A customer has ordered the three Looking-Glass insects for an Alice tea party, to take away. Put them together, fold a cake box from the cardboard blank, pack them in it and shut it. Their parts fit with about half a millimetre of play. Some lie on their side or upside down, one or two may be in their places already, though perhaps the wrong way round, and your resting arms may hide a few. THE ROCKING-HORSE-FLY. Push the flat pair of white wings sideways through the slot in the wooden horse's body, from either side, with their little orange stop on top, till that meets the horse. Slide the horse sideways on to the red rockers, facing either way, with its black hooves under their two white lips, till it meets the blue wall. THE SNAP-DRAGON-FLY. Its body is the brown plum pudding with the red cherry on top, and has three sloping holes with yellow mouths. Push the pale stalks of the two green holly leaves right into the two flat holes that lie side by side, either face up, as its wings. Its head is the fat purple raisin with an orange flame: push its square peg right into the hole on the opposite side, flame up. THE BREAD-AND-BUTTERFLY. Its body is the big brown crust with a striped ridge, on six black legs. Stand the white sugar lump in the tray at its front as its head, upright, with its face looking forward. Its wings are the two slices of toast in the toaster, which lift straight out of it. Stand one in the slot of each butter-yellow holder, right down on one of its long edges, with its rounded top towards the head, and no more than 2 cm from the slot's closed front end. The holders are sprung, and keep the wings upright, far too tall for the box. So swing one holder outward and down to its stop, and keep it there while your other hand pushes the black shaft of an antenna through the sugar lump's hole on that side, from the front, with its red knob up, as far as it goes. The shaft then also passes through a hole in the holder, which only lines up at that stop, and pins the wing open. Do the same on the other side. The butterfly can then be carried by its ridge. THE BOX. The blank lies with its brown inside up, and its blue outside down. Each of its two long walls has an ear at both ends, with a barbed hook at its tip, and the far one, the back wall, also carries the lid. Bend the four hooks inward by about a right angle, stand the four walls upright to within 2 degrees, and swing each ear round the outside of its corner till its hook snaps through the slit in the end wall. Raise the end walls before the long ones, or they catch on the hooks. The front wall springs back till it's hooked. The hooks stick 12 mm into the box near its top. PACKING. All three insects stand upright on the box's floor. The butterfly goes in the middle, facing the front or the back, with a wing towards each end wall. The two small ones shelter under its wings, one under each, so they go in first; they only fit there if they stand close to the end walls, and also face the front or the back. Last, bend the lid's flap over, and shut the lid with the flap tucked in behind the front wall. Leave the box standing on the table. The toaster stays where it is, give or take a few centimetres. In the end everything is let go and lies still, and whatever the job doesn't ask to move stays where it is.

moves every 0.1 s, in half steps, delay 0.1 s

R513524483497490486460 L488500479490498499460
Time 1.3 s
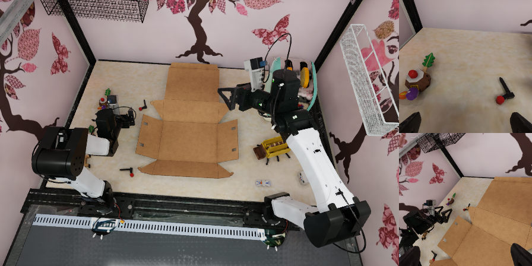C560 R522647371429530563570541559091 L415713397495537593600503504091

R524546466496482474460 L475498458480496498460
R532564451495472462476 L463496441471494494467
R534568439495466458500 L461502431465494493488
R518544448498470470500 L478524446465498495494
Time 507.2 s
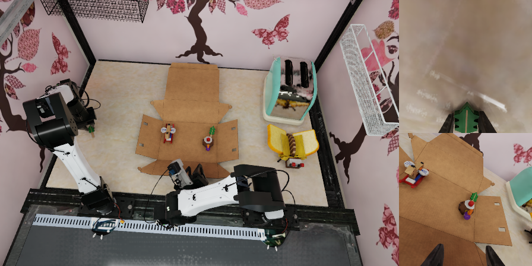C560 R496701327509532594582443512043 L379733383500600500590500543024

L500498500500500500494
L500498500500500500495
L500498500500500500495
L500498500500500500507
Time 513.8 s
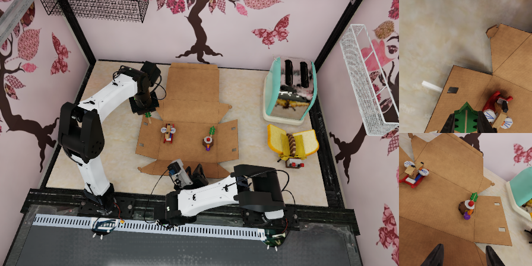C560 R496701327509532594582443512043 L449706387494598518595500533023

L563530517504492506500
L576532520505492508500
L563534513502494506500
L561536513503492508500
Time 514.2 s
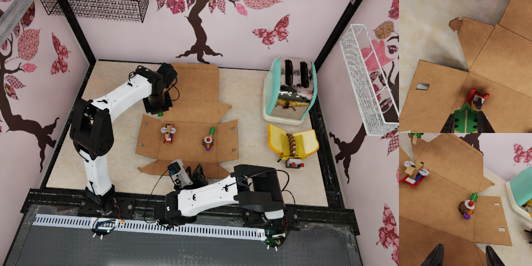C560 R496701327509532594582443512043 L461707389493597522595499532023

L561536511503492508500
L573538517505492510500
L559540510503494510500
L557544506501494510500
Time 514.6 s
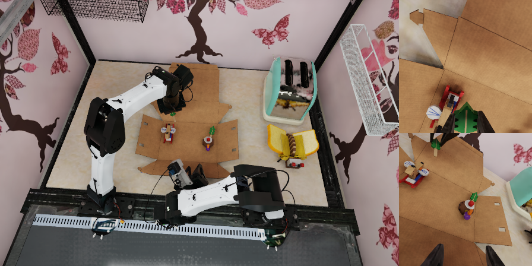C560 R496701327509532594582443512043 L474708391493596526595498531023

L555546508501494510500
L567548513503494510500
L555550508503494510500
L552558504501494512500
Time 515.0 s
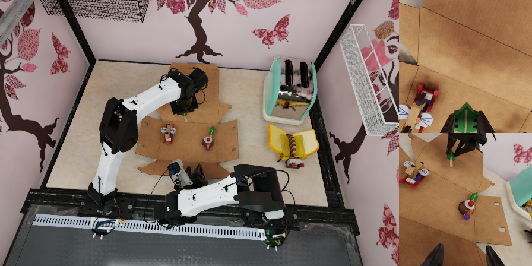C560 R496701327509532594582443512043 L486710392493595529595498531023

L545560507501494512500
L547560510503494512500
L538560505501496512500
L528556502499496512500
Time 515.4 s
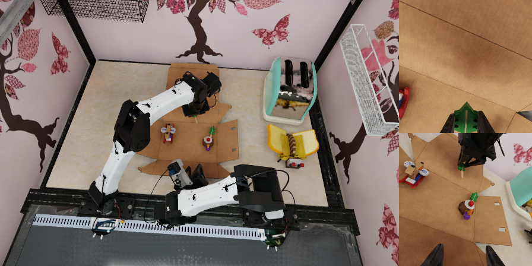C560 R496701327509532594582443512043 L496714394492594532595498530023

L516548495499494510500
L505544488499494508500
L501542484499494508500
L499544482499494508500
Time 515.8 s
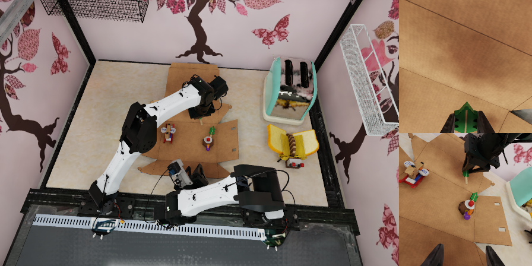C560 R496701327509532594582443512043 L500716392491594532595499530023

L499538484499496508500
L499536486500496506500
L501530488500496506500
L497528490500496506500
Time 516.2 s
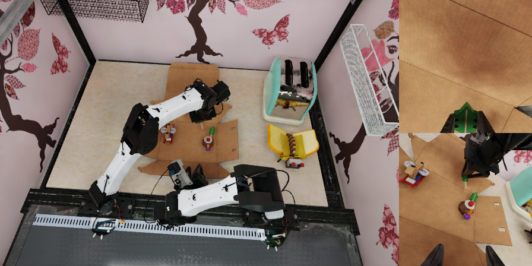C560 R496701327509532594582443512043 L501719389490594531595501530023

L498520496502496504500
L494520500502496504500
L492520503502494504500
L492518503502496504500
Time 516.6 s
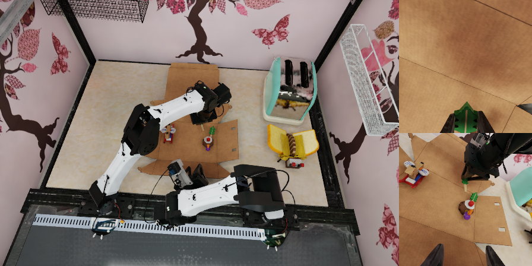C560 R496701327509532594582443512043 L502720388489594531595501530023

L492516503502496504500
L492516503500496504500
L492516503500496504500
L492516501500496504500
L492516503500496504500
L492516501500496504500
L492516503502496504500
L492516503500496504500
L492516503500496504500
L496516496
L497516492
L501516486502498504500
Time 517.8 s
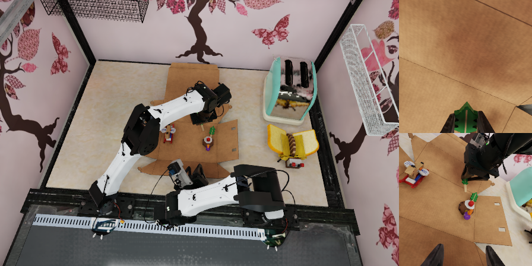C560 R496701327509532594582443512043 L502720388489594531595500531023

L503518484
L503516482502498502500
L501510492
L498506498504496500500
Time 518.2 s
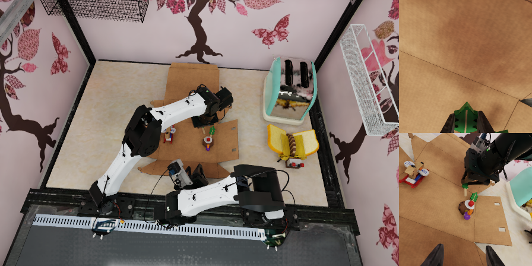C560 R496701327509532594582443512043 L503722385489595531595502530023

L496502502504496500500
L494502502
L494504502
L494506502
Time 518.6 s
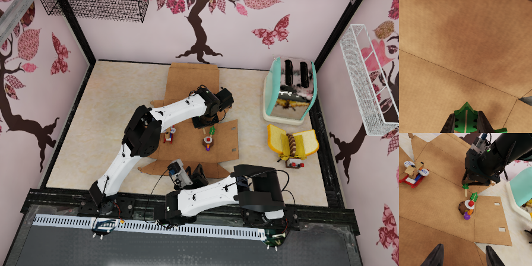C560 R496701327509532594582443512043 L504722385490594531595501530023

L492506503
L494506502
L492506501
L492506501
L492506501
L494504502
L494504502
L494504502
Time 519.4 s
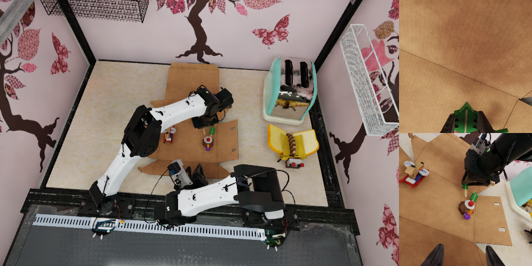C560 R496701327509532594582443512043 L504722385490594531595501530023

L494504502
L498504496
L499504492
L503504486
L503504486
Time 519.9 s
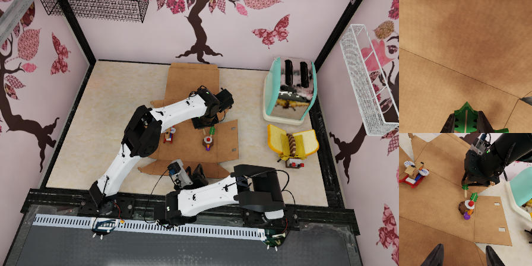C560 R496701327509532594582443512043 L504722384489594531595501531023

L499504492
L498504498
L494504502
L494504502
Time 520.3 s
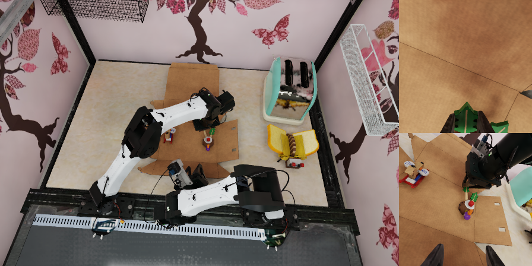C560 R496701327509532594582443512043 L505722382490594531595501530023

L494504502
L494504502
L494504502
L494502502
L496502502
L496502502
L496502502
L496502502
L496500502
L496502502
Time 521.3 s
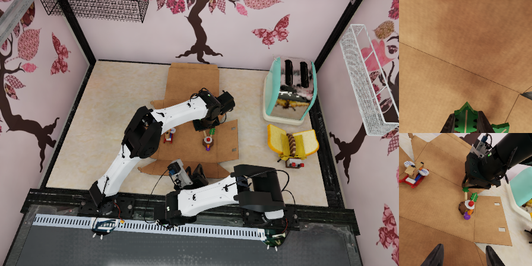C560 R496701327509532594582443512043 L505723383489594532595501531023

hold
hold
L500502494
L501504490
L503506484
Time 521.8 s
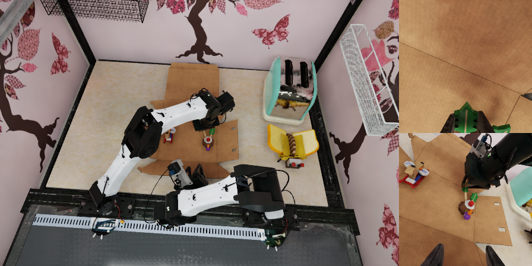C560 R496701327509532594582443512043 L504723383489594532595501531023

L505502488
L503500492
L502500496
hold
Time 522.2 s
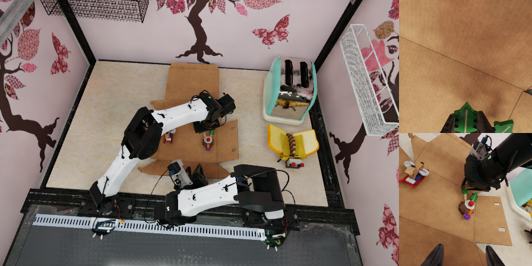C560 R496701327509532594582443512043 L505723381488594532595501531023

hold
hold
L504502494500498498500
L505504488
L505506484
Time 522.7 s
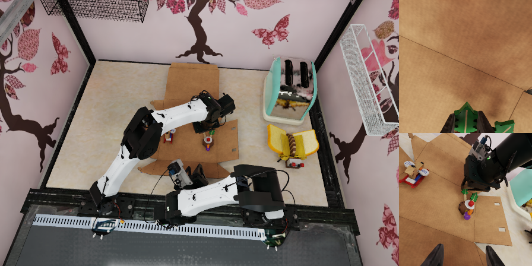C560 R496701327509532594582443512043 L505723381489594532595501532023

L505506486
L503504492
L502502496
hold
